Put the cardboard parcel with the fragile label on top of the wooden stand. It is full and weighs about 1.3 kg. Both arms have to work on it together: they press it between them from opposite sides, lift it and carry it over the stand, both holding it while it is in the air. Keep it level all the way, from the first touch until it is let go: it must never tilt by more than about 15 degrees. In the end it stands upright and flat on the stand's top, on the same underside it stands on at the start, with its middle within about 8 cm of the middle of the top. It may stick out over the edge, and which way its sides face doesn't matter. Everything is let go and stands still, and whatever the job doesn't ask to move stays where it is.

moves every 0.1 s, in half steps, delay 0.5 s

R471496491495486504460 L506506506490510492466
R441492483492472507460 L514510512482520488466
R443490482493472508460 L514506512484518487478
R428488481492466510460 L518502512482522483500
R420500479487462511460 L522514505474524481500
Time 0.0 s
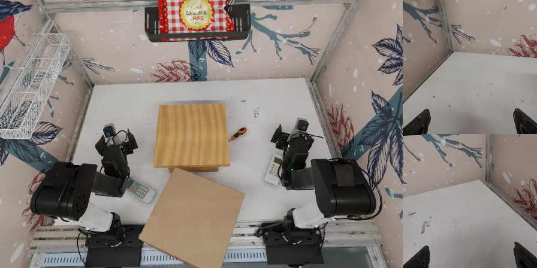C559 R589693370528523593595505470094 L414693367469517594595506530093

R427502478487466511465 L517510502476520482500
R427494475489466512482 L519508495475520479500
R421494473488464514500 L519516486471522477500
R428492476491466513500 L515514485475518479500
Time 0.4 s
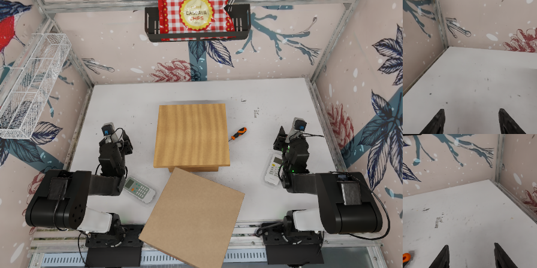C559 R583690368518524595598507480042 L414694367476525594597504524060

R426484473491464513500 L517508477473518478500
R423480469491462513500 L521508470470518476500
R427472471493466512500 L518502471476516478500
R426460468497464514500 L520504463474514477500
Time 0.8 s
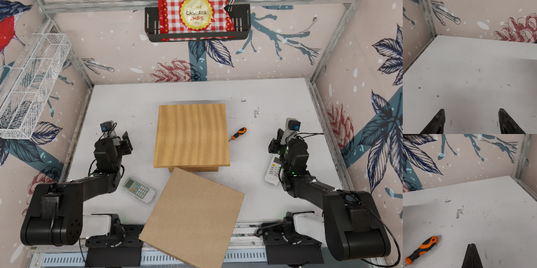C559 R573689365500529596599510497000 L416696367487538592599497516060

R425458466495464513500 L522510455471514475500
R432460467495466513500 L521504457472514476500
R431456460495464513500 L525498454475514475500
R432456453495462513500 L528500449473514474500
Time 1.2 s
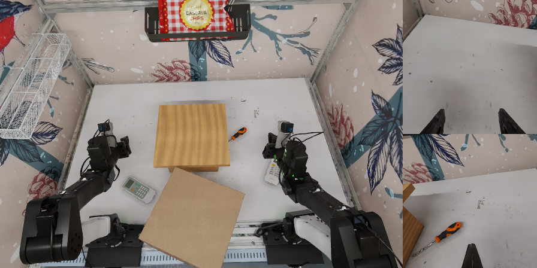C559 R562687360482532593598516513000 L417698363497551586599489510060

R438456452495464513500 L528500449475512475500
R437452445495464513500 L532500447473512474500
R437454440495462513500 L535498444474512472500
R442456440496464511500 L534496446476512473500
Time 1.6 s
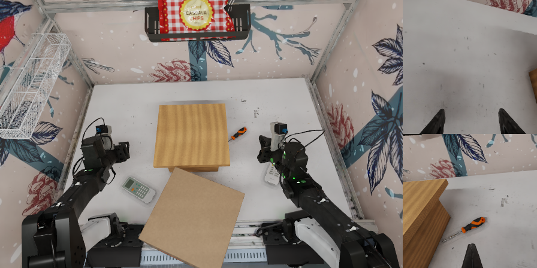C559 R552683354465533588593521530000 L419700356507562578598480507060

R447456434494464511500 L538494443477512471500
R448456428493462512500 L541492443475514470500
R452456430494464511500 L540490444477514471500
R456456423494462511500 L543488444477514471500
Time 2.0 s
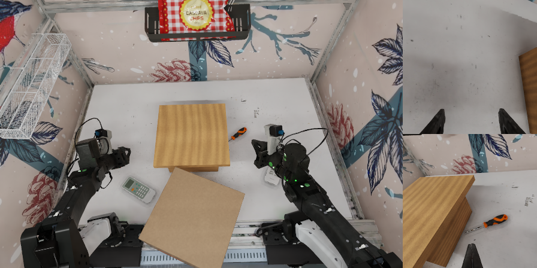C559 R544678347448532579585527545000 L422702349518570569595469506060

R457458417492462510500 L546488441478514470500
R462460420492464510500 L547486444480514471500
R466464413492462510500 L547484444479514468500
R471464411491462509500 L549482445479514468500
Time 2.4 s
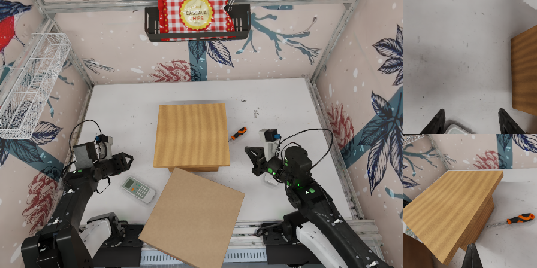C559 R536673337433530568574532559000 L426703341530575559590458508060

R475464413492464510500 L547480448481514469500
R480464409492462510500 L550478447480514466500
R482468403491460509500 L550476447479512463500
R487470408492462507500 L548474451480512466500
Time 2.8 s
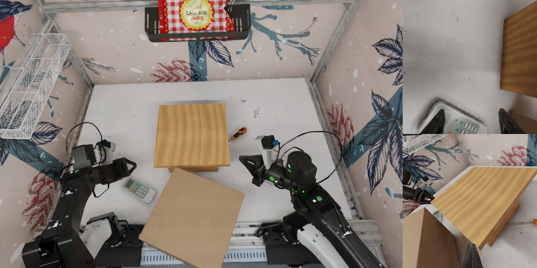C559 R530668326421527554561535571000 L431703333541577549585448510060

R490472403492460507500 L550474450479512463500
R496474400490460506500 L553470449478512461500
R499478406490464506500 L548470454479510463500
R503480403490462506500 L550466455478510461500
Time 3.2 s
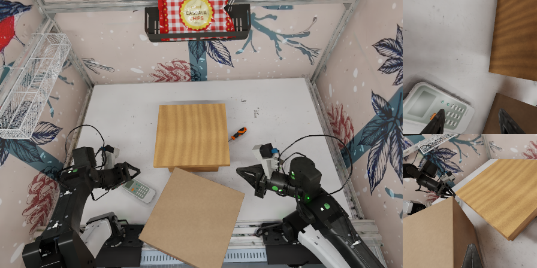C559 R527665313411526539546540579000 L437703326553575539578439513060

R507484401488458505500 L553462454478510458500
R509486414490464506500 L547464460480508462500
R512488408488460505500 L547460460477508460500
R516490401489456503500 L551456457474508456500
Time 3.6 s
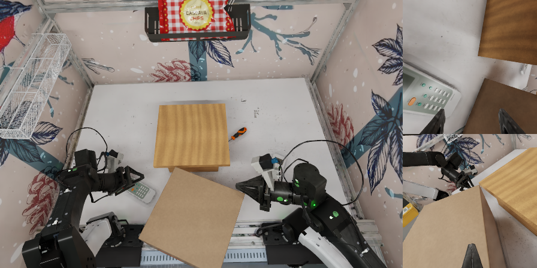C559 R525662300405524520529543585000 L442701319564571529569430516060

R516494417490462501500 L546460462478506461500
R519502417488460500500 L546454462476506457500
R522508414487456499500 L549452461473504453500
R521526409485450498500 L553450458465504448500
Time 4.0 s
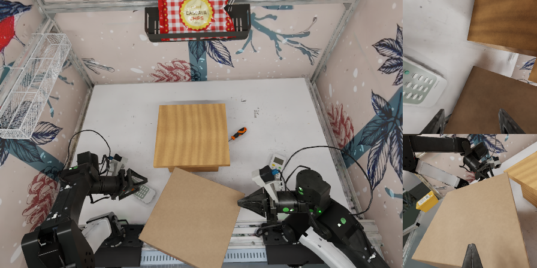C559 R525662288403522502512547587000 L447699315574563521560423522060

R517544420482450495500 L550450459465502448500
R513544443485462494500 L540456465469500458500
R507542463489474491500 L532460472474498465500
R504536472492478493500 L526462478476496469500
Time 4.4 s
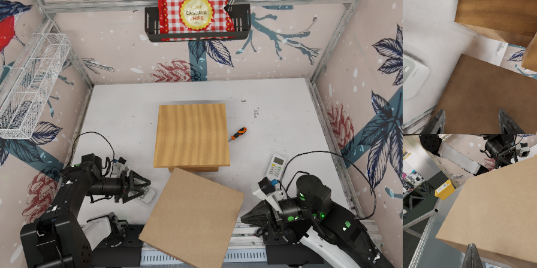C559 R527662276404521482496552585000 L452697311583554513549417527060

R501540478492480493500 L523466479477496471500
R499536486494486494500 L521470479478496474500
R499526486495486497500 L519470483479496477500
R501518487497486501500 L516472484479496479500
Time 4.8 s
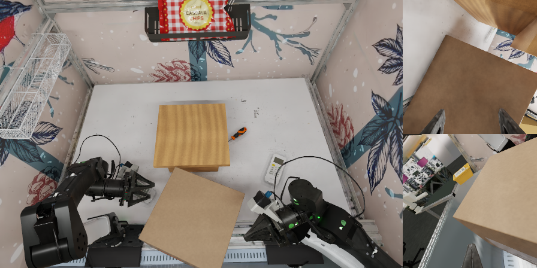C559 R528668267410521461480558579000 L458693307591540505536414537060

R500514488497488501500 L516472484479496479500
R499514490498488499500 L514474483479496479500
R499514490498490499500 L514474483478498481500
R500514488497490501500 L513476484480498482500
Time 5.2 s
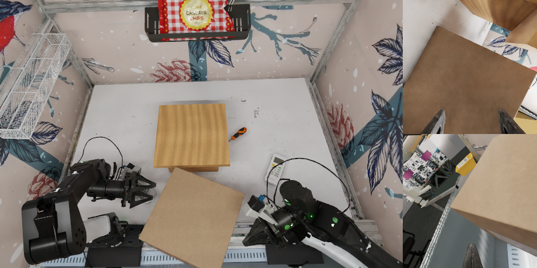C559 R528675264414524454477563574000 L460692306594534503529414541060

R501510489499490502500 L512476486484496484500
R502502492499492502500 L509476487485496485500
R502496492500494504500 L509476489484496487500
R502496492500494504500 L509480489485496490500
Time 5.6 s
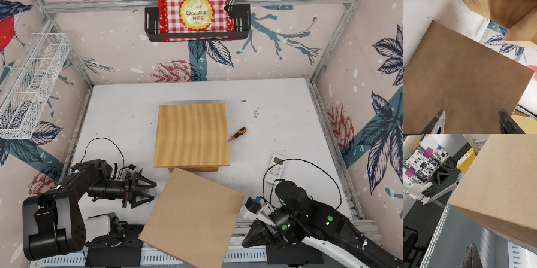C559 R528677264416525451476564573000 L461691305595530502526414544060

R502494492500494504500 L505486491488498493500
R502496492499494502500 L504490493491498495500
R502498492 L500494496495500497500
R503498495
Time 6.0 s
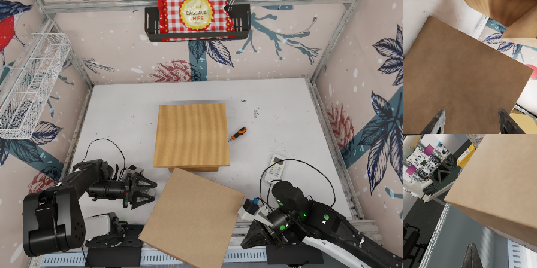C559 R527680263418525449475565572000 L461690305596527502523414545060

hold
hold
hold
hold
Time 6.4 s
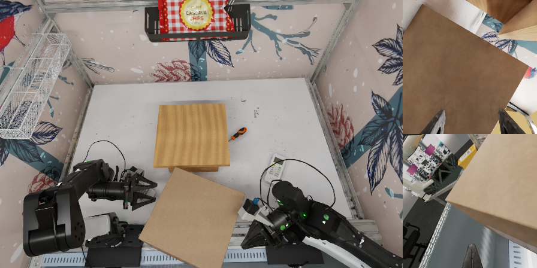C559 R527679263418524448474565572000 L462688304597523502519415550060

hold
hold
hold
hold
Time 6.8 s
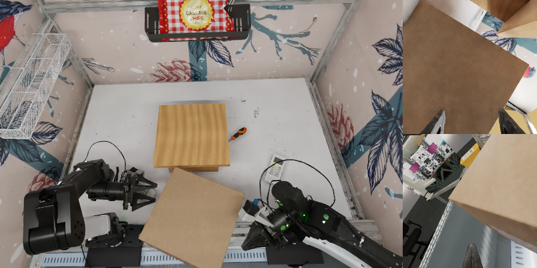C559 R528679262419524446472564571000 L462687303597522501519416550060

R495510518504510497500 L508504490496504498500
R488522534506516497500 L512508482493508496500
R489520533506516497500 L511508483493506496500
R488528534507516495500 L512508482492506493500
R488530534510516494500 L513506484495506493500
R485534540512518495500 L513506484495506493500
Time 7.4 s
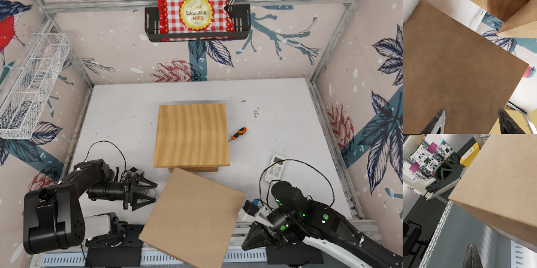C559 R528679262419524447472564571000 L462687303598522501519416550060

R486526533511516497500 L510502490498504495500
R485518526510510499500 L509500489500504496500
R485510524508508498500 L509500487500506496500
R483508523506506497500 L510500482498506495500
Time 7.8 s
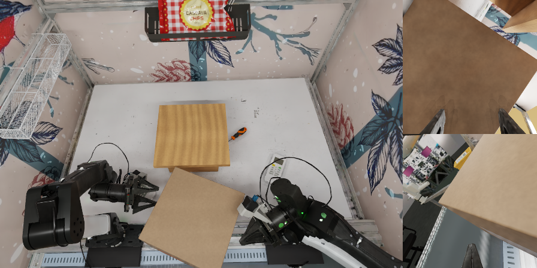C559 R526681266416526452478564574000 L464688300598521495520418554060

R484506521506506497500 L510500482497506496500
R482500520510504499500 L511500483497508496500
R480496519510502499500 L513498484497512496500
R481494517511502501500 L511498488499510497500
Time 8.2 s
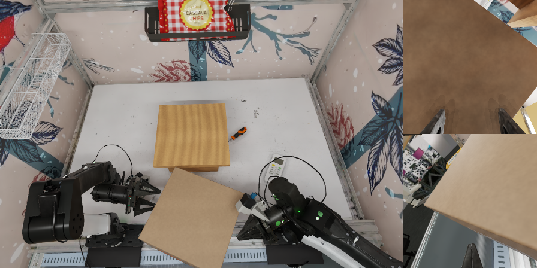C559 R525684269414529457483563576000 L465689298598519491521419555060

R484488516511502504500 L509498491499506497500
R488482514514502508500 L506500494
R488482514514502508500 L504500493
R488482514514504508500 L504500493
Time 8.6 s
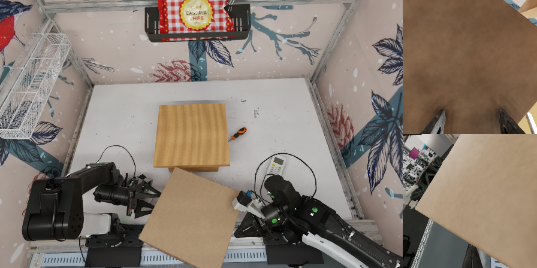C559 R524686271415532458487565575000 L467689295597518486522419554060

R489482512512504507500 L504500493
R489482512511504509500 L503500495
R491482513510504508500 L503500495
R491482513509504509500 L503500495
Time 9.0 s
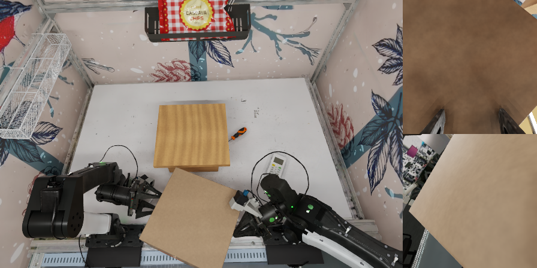C559 R523687272417534457488566574000 L468689295597517484523419554060

R491482511509504509500 L503500495
R492482510507502508500 L503500495
R492482510507502508500 L503500495
R492484510507500508500 L503500495
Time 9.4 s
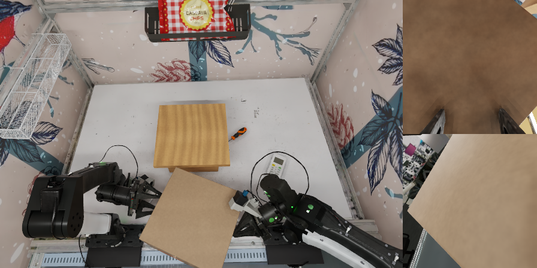C559 R522687272417536457489564576000 L468689295597517484523419554060

R492484510507500508500 L503500495
R493484508505500507500 L503500495
R493484508507500508500 L503500495
R493484508507500508500 L503500495
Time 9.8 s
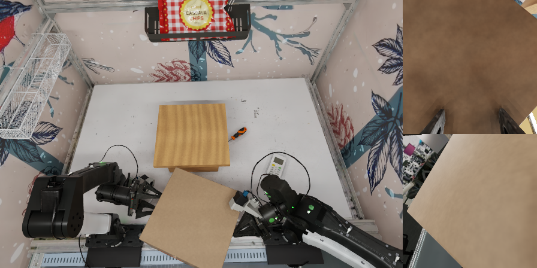C559 R522687272417536458489564576000 L468689295597517484523419554060

R493484508507500508500 L503500495
R493484508507500508500 L503500495
R493484508507500508500 L503500495
R493484508507500508500 L503500495
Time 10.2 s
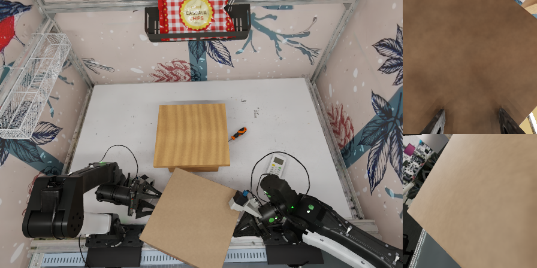C559 R522687272417536458489564576000 L468689295597517484523419554060

R493484508507500508500 L503500495
R482468520520504518500 L507490492493498496500
R472452535532508529500 L512482491488492493500
R463424546543512538500 L513468489482492490500
R456398555552514547500 L516456488478492486500
R454390559551514549500 L516454488475494484500
R457382556550514550500 L513446489470492484500
R458378555550516550500 L513440489469492485500
R461378554549516548500 L513426484469490485500
R465380551547518547500 L513414480468490487500
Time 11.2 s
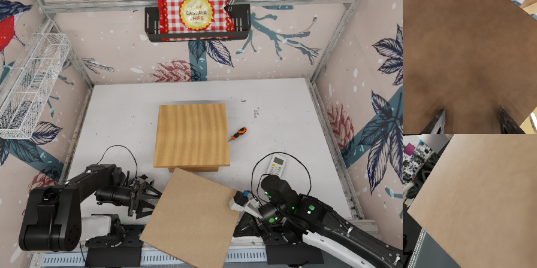C559 R522686272416536458488563577000 L468689295597518486523418553060

R467378552543520542500 L513388468472490485500
R469378556540524536500 L513368459472492485500
R468366558535528531500 L514346450476496485500
R469364560532532525500 L513332443479500484500
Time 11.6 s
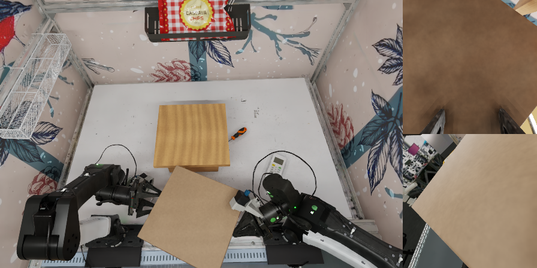C559 R522681271415532457483560578000 L468686296598518488521418553060

R468370567527538517500 L515332444480504487500
R468386574519542511500 L513334448484506487500
R465410579516542504500 L513340457492508486500
R464432581512542500500 L509338466504508484500
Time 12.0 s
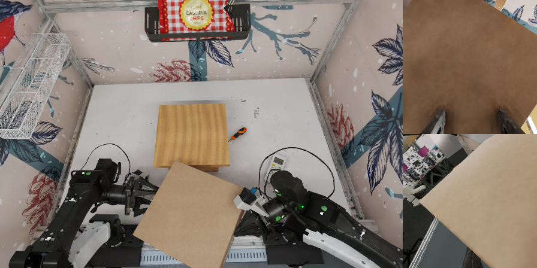C559 R522667270413524456473552581000 L469674295598520496519416551060

R463462592509538491500 L509346484514510478500
R464484599505536487500 L510354499522512473500
R463516612502530480500 L510376519524514470500
R463544617496522477500 L509388533529512468500
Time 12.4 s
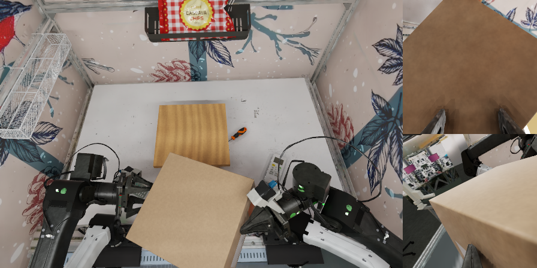C559 R523641268411513456464538585000 L469655292597525501520420556059

R468564599493518476500 L509402516532516467500
R472570596488516475500 L512410520535516467500
R475568596487514479500 L512410523537516466500
R476560606486516481500 L514406533535516465500
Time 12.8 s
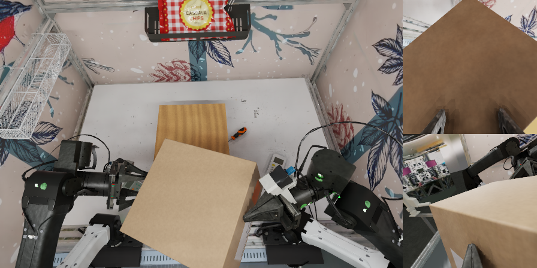C559 R522624272408508463466526590000 L469642295595531505522423560059

R476560614485516482500 L513406546535516465500
R476558617485518482500 L516406550535518465500
R479556612484516484500 L519408545534518464500
R478554609484516484500 L521408544534518464500
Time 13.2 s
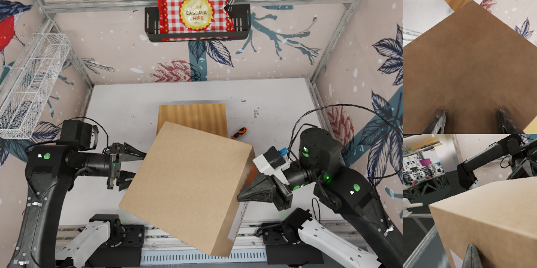C559 R520623282407509465468524592000 L467640307594533508522425562059

R480552610485516485500 L525406541534518464500
R479550607485518485500 L528404541534520464500
R482558607484518484500 L531412540532520463500
R481564604485518485500 L534420537531522465500
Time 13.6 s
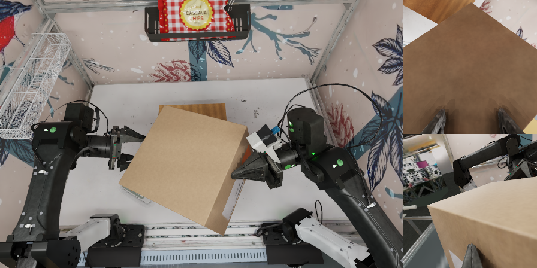C559 R518623294406508468470524592000 L465640319594534509521425562059

R481568604485518485500 L537424536529522464500
R484560578487514486500 L540414511529520464500
R485556576487514486500 L543414510529520464500
R484560583487516486500 L546412512529522464500
